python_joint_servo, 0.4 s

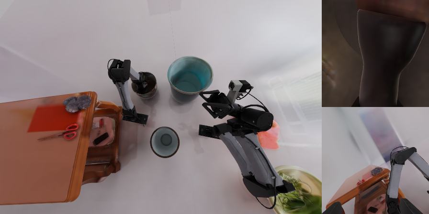R joints 25 22 22 35 -55 59, 85 -111 560, 7 94 32, 87 10 -48, 65. L joints 6 128 55 -22 -5 13, 282 361 57, -10 9 -99, -14 -99 -8, 30. Camera -81 0 916, 27 15 -95, 20 -98 -10
right.servo_j([0.442, 0.383, 0.376, 0.604, -0.966, 1.029])
right.gripper.move(0.065)
left.servo_j([0.105, 2.229, 0.952, -0.375, -0.093, 0.228])
left.gripper.move(0.030)

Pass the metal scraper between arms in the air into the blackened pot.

right.servo_j([0.442, 0.383, 0.376, 0.603, -0.966, 1.025])
left.servo_j([0.098, 2.232, 0.916, -0.365, -0.108, 0.238])
left.gripper.move(0.000)
